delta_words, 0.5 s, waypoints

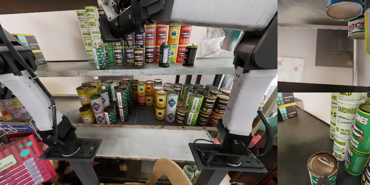R -139 -18 450, -73 20 66, 67 0 74, 0. L -556 189 395, 10 55 83, -100 4 9, 92. Camera 407, -1 46 89, 100 3 0

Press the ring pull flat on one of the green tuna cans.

R left 38 up 13 away 29 tipaway 0 L right 0
